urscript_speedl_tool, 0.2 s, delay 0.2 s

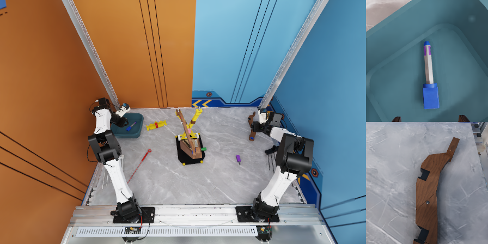R 490 796 638, 4 67 74, 100 -4 -1, 63. L -409 777 657, 20 88 44, 83 9 -54, 48. Camera 876, -1 76 64, 100 1 0

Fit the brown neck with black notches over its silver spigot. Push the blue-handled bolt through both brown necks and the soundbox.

speedl(in_tool([-0.001, -0.002, 0.003, 0.01, 0.00, 0.01]), a=5) # right
rq_move(84) # right
speedl(in_tool([-0.025, -0.003, -0.006, -0.02, -0.10, -0.10]), a=5) # left
rq_move(128) # left
